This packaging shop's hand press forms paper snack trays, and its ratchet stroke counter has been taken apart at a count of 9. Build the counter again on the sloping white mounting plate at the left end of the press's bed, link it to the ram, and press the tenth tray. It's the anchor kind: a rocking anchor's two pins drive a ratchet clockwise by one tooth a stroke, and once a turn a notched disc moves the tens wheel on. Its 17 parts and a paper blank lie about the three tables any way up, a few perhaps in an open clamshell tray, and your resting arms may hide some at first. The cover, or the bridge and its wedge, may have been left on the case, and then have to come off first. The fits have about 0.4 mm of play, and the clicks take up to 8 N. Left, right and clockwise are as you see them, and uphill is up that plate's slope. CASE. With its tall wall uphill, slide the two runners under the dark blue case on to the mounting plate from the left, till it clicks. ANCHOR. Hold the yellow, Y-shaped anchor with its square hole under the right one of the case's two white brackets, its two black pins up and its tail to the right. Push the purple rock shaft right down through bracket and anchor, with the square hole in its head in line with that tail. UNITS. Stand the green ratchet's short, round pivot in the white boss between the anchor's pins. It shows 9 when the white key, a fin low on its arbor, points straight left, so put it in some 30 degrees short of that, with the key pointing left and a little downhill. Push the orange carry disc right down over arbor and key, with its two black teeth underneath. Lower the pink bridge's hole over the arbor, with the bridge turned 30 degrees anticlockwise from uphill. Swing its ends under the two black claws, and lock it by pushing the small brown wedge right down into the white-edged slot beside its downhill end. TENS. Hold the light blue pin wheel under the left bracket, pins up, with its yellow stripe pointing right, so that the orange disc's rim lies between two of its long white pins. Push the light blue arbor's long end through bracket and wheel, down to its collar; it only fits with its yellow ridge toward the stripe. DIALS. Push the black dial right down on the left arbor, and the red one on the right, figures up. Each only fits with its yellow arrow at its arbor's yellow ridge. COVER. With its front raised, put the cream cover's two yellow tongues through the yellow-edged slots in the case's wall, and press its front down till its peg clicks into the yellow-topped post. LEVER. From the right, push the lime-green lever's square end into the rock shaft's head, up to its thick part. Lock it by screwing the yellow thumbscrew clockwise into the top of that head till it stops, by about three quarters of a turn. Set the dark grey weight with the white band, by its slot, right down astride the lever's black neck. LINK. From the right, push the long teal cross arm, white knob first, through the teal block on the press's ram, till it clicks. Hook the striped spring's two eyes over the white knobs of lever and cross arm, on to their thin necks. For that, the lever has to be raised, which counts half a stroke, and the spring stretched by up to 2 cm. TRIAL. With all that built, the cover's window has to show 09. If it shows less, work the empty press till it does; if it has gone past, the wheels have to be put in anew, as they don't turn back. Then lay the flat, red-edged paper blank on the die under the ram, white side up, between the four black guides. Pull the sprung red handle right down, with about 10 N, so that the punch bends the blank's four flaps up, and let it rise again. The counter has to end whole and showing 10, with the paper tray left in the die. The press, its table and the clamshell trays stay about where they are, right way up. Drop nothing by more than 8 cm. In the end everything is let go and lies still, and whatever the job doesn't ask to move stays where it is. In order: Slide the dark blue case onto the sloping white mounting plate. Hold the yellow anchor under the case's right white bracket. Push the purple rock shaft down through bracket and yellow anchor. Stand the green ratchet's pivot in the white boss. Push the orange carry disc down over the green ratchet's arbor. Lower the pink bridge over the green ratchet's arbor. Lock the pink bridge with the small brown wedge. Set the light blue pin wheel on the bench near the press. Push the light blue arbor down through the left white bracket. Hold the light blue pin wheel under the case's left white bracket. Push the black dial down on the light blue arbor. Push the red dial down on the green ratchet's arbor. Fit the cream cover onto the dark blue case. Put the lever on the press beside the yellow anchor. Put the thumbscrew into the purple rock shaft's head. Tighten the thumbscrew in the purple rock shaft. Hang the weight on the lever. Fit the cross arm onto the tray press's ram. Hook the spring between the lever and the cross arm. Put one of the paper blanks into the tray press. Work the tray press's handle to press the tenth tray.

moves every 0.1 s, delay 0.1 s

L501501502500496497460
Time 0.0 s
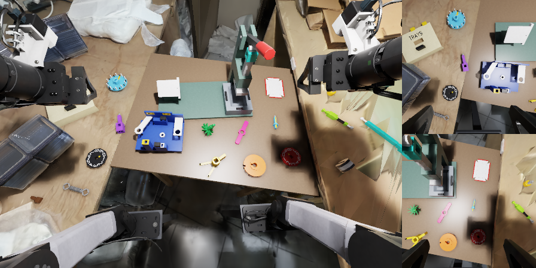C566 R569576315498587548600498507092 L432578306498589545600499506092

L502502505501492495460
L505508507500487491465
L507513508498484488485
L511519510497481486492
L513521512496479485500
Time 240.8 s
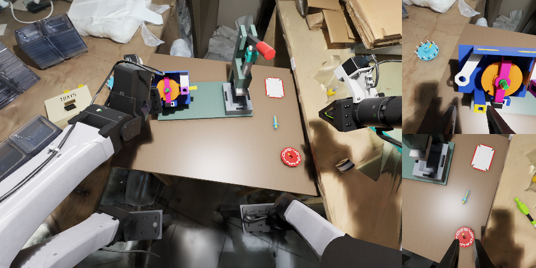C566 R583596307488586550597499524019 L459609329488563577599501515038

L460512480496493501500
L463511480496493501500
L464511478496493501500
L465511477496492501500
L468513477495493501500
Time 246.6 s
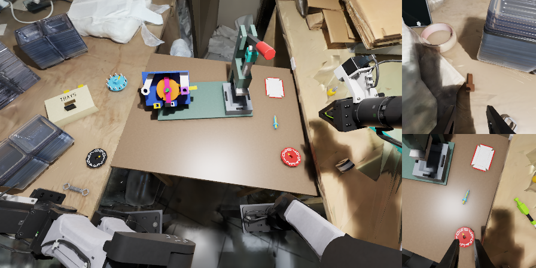C566 R583596307488586550597499524019 L382635253423560523529500596038

hold
L495496502501501503500
L490492505502502507500
L486494506502502508500
L483497507502502508500
L483501507502502506500
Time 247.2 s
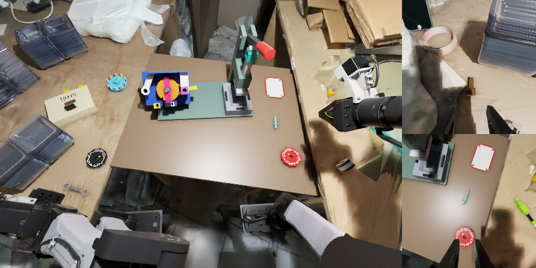C566 R583596307488586550597499524019 L380636253422557524529501596038

L484503507502502506500
L485503506502501505500
L485502504502500505500
L485501504502500504500
L486502504502500503500
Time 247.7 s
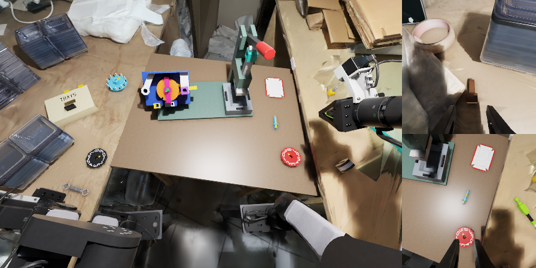C566 R583596307488586550597499524019 L376643254423559523530501596038

L488502504
L489500505502500502500
L491496504502500503500
L492497504502500502500
L492499504
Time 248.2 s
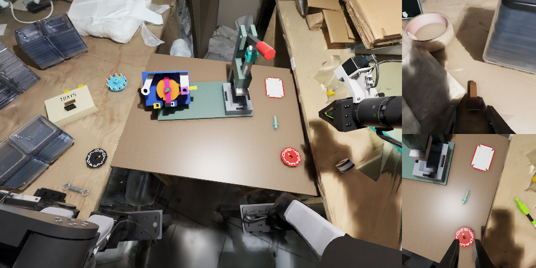C566 R583596307488586550597499524019 L374647255423559523530501596038

L495502504501501499500
L497502504501501498500
L496498504
L496498505
L496498504
L496498504
L496498504
L496497505
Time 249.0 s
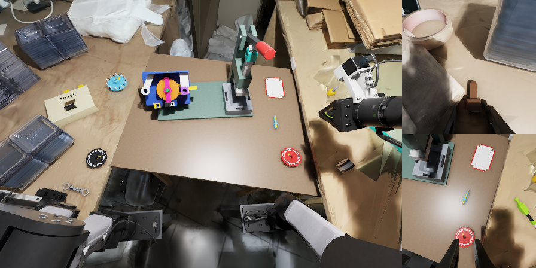C566 R583596307488586550597499524019 L374648255424561523530501595038

L497497504
L498498503
hold
L501502501
L502503500
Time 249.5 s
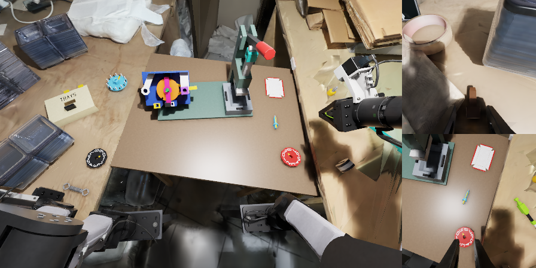C566 R583596307488586550597499524019 L373647255423560524530500595038

L502502500
L501502500
hold
hold
hold
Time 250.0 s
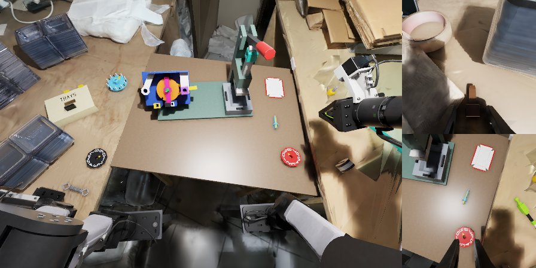C566 R583596307488586550597499524019 L373648255424561524530500595038

L500500500500500500462
L500500500500500500462
L500500500500500500485
L500500500500500500486
L500500500500500501486
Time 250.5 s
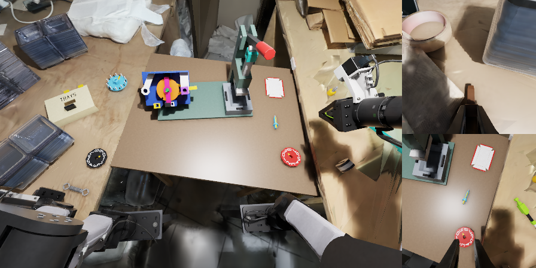C566 R583596307488586550597499524019 L373648255424561524530499595015

L500500500500500501486
L506504499498500496490
L512510497497500492490
L513501497497500491490
L514492497497500492490
L506479499499500499490
L495469501501500505490
L495480500500500504490
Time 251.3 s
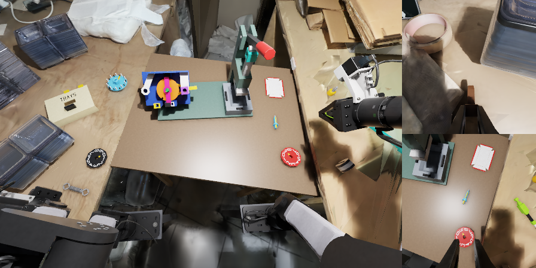C566 R583596307488586550597499524019 L374643255426563524530499595015

L498489500
L501496499
L501496499
L499494499
L499493500
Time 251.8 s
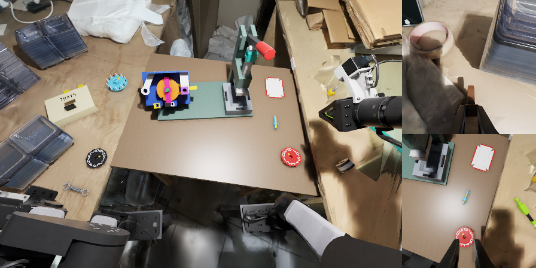C566 R583596307488586550597499524019 L373641255426563524530499595015

L499494500
L499496500
L499498500
hold
hold
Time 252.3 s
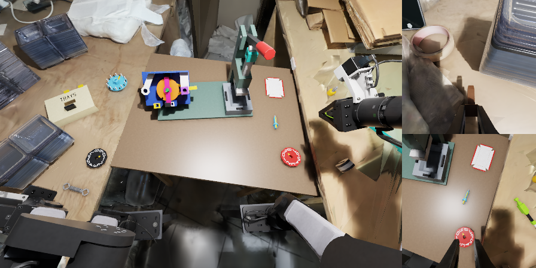C566 R583596307488586550597499524019 L373639256425561524530499595015

L509505498499501497490
L518510497498501493490
L530511493498501491490
L540514490497501489490
L547516487496500489490
L552522484495500489490
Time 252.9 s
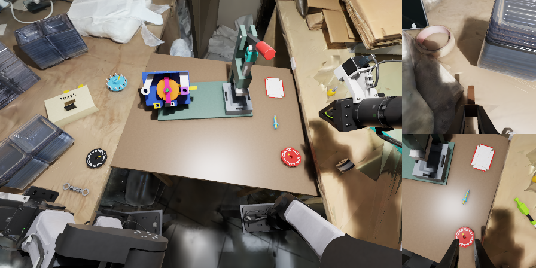C566 R583596307488586550597499524019 L378635254425561524530499595015

L548526488492502488490
L541526493490504488490
L532524503487508487490
L525519508484510488490
L519509513482513490490
